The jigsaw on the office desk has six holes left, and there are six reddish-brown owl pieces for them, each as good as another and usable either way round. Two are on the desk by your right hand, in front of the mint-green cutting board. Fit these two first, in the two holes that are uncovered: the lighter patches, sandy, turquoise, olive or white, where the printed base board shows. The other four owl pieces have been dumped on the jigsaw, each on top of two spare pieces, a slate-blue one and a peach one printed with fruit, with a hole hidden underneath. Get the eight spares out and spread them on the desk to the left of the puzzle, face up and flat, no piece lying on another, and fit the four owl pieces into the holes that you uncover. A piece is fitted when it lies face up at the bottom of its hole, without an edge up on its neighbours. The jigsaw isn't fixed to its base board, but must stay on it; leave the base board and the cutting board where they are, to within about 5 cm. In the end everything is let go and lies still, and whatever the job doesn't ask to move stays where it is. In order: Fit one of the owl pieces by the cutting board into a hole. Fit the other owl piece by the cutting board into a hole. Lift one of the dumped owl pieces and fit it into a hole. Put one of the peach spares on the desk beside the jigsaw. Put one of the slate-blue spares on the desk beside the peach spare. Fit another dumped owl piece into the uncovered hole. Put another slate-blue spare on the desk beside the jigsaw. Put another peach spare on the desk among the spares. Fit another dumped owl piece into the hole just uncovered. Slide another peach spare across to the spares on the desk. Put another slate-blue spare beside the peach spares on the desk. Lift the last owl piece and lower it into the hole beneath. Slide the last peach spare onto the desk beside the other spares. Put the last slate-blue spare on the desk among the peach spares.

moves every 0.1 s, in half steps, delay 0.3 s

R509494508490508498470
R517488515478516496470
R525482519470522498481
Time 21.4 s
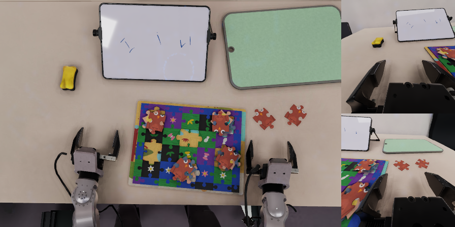C576 R562707287508522597599490494086e549692199 L456709295512524596599504487086e455697206

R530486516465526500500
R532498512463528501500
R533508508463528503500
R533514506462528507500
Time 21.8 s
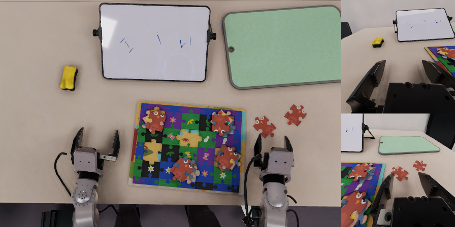C576 R564704291516532593599488488056e550693206 L456709295512524596599504487086e455697206

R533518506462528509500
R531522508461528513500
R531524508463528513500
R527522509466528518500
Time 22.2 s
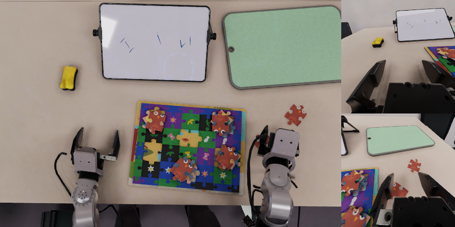C576 R569703296528549583596487476056e551693222 L456709295512524596599504487086e455697206

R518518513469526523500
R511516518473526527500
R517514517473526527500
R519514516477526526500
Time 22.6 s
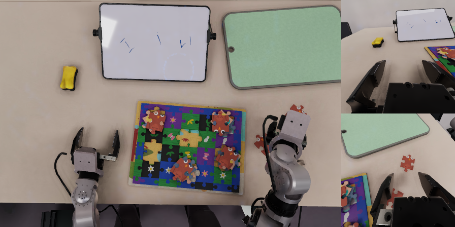C576 R575706298537566565591487461056e553688236 L456709295512524596599504487086e455697206

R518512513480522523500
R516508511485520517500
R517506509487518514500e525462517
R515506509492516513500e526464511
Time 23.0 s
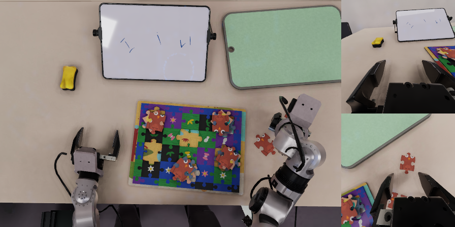C576 R577708301534580549586494449056e554681246 L456709295512524596599504487086e455697206

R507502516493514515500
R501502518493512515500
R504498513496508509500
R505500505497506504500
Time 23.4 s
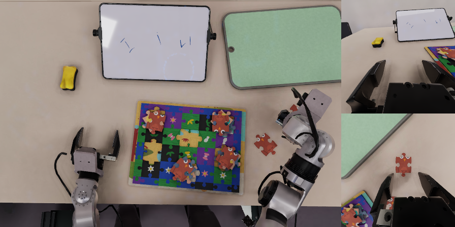C576 R581710302533586538580497439056e558675249 L456709295512524596599504487086e455697206

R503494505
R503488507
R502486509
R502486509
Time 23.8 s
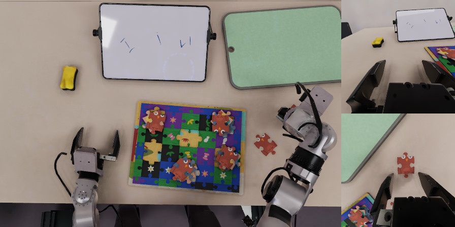C576 R581712303528590534576500436056e559671251 L456709295512524596599504487086e455697206

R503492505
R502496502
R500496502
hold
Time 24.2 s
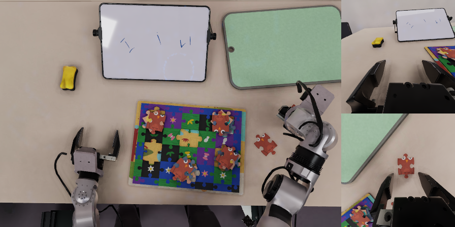C576 R581711304529589535576501435056e559670252 L456709295512524596599504487086e455697206

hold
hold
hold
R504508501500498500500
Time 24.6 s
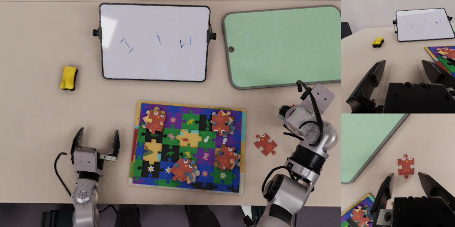C576 R581710304529589535576501436056e559670252 L456709295512524596599504487086e455697206

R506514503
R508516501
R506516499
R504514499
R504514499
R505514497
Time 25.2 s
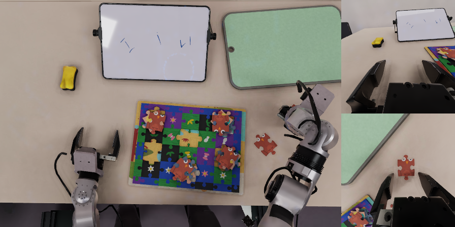C576 R582712304528589535577501436056e559669252 L456709295512524596599504487086e455697206

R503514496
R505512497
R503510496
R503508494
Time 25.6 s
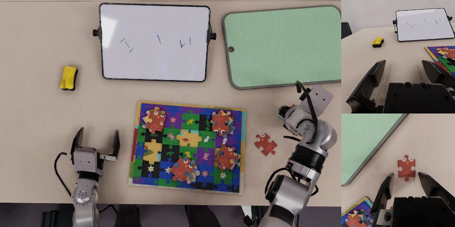C576 R582714305528589536577501436056e560669252 L456709295512524596599504487086e455697206

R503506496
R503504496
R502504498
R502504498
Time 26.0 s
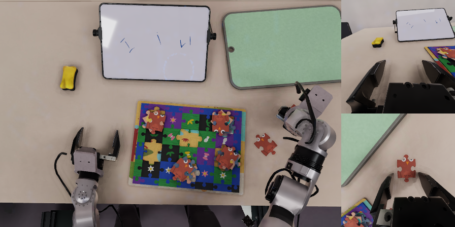C576 R582715305529589535577500436056e560669252 L456709295512524596599504487086e455697206

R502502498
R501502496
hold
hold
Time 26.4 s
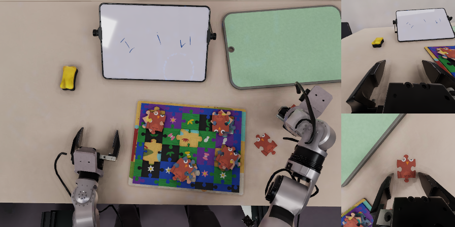C576 R582715305529589535577501436056e560669251 L456709295512524596599504487086e455697206

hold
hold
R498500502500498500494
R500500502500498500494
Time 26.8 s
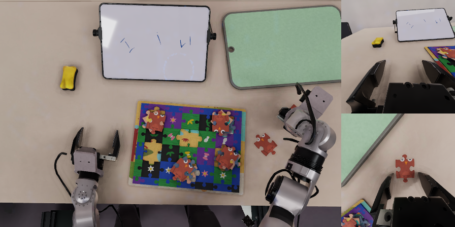C576 R583715304529589535577500436056e560670251 L456709295512524596599504487086e455697206

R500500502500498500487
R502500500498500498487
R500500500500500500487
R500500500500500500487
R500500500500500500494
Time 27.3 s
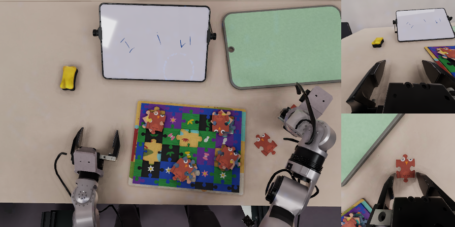C576 R583715304529589535577500436045e560670251 L456709295512524596599504487086e455697206

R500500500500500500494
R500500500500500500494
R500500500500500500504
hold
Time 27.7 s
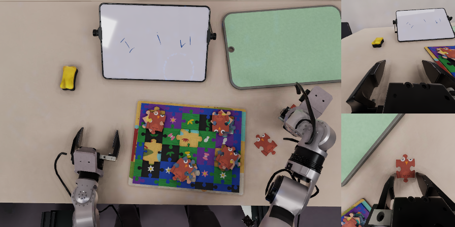C576 R582715304529589535577500436044e560669251 L456709295512524596599504487086e455697206

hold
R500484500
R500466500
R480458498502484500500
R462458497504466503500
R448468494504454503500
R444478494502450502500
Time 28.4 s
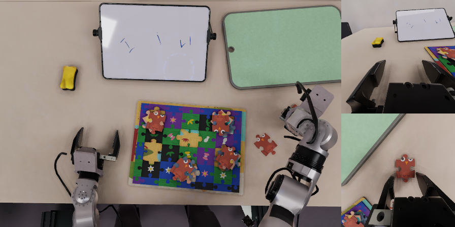C576 R582713304529589534578498437044e560669252 L456709295512524596599504487086e455697206

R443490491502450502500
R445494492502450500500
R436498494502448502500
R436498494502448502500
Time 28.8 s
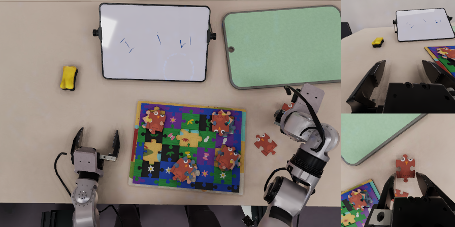C576 R575708303520589541591499458044e560671250 L456709295512524596599504487086e455697206

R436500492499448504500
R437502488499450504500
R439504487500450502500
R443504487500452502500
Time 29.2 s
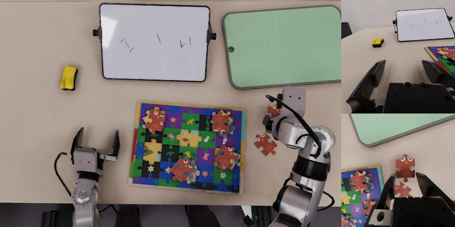C576 R566707301508589545599499486044e564670247 L456709295512524596599504487086e455697206

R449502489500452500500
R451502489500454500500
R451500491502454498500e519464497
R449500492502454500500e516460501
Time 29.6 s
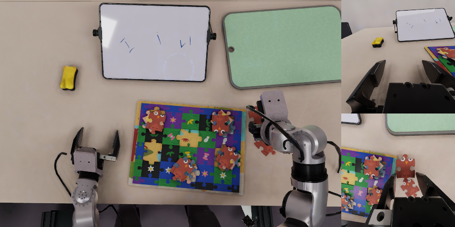C576 R555708299491589545599501516044e567668245 L456709295512524596599504487086e455697206

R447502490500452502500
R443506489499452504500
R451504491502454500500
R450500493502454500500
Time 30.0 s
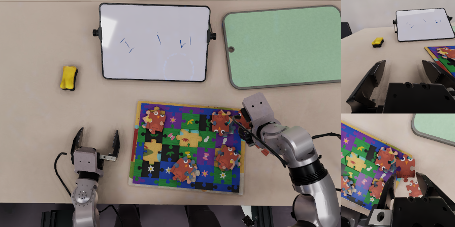C576 R546707296480589540590500544044e570662245 L456709295512524596599504487086e455697206

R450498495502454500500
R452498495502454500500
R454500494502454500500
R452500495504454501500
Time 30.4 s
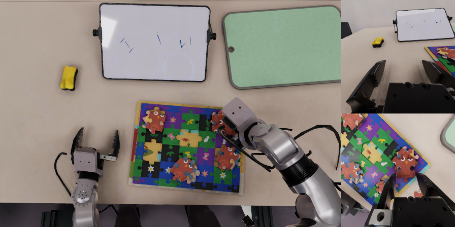C576 R536708293468589532573502568044e569659247 L456709295512524596599504487086e455697206

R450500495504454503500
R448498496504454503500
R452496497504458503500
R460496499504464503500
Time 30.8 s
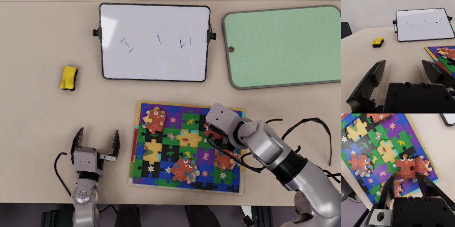C576 R528709291460589521551502586044e567656250 L456709295512524596599504487086e455697206

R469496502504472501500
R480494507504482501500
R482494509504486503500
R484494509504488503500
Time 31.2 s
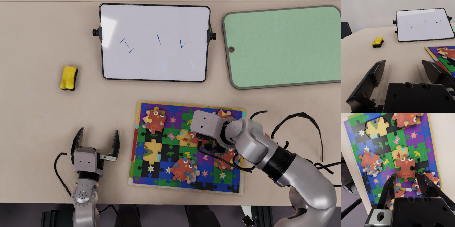C576 R519709288455589510527503596044e565655253 L456709295512524596599504487086e455697206

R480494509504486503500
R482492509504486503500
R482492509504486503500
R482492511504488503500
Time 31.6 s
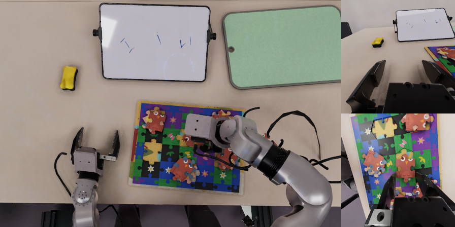C576 R517710287455589505516503599044e563655254 L456709295512524596599504487086e455697206

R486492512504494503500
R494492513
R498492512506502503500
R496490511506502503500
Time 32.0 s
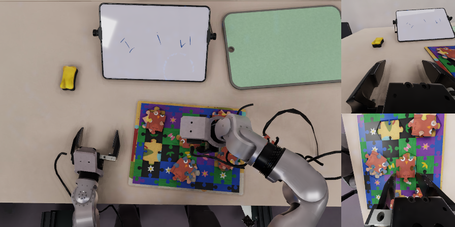C576 R514710286454589500507503600044e561655255 L456709295512524596599504487086e455697206

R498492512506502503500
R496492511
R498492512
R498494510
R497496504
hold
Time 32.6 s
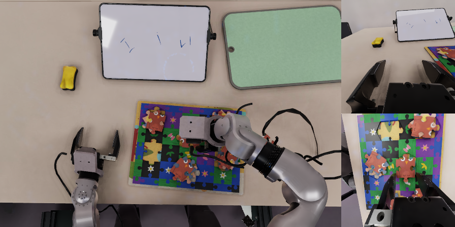C576 R514710287454589501507502600044e561655256 L456709295512524596599504487086e455697206

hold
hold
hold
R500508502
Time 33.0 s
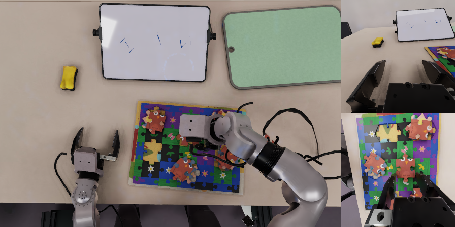C576 R513709288453588502507501600044e561655256 L456709295512524596599504487086e455697206

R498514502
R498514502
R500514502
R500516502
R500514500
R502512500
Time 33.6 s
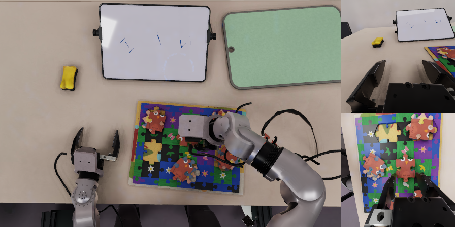C576 R513710288453588502507502600044e560656256 L456709295512524596599504487086e455697206

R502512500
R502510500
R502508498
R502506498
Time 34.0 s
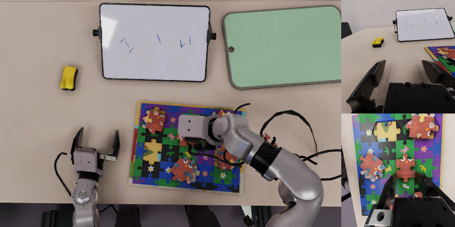C576 R512712288453588502507501600044e560657256 L456709295512524596599504487086e455697206

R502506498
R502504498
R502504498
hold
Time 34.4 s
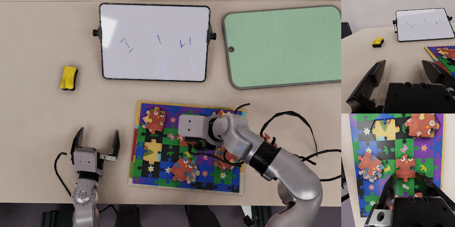C576 R513713289453588503508501600044e560658256 L456709295512524596599504487086e455697206

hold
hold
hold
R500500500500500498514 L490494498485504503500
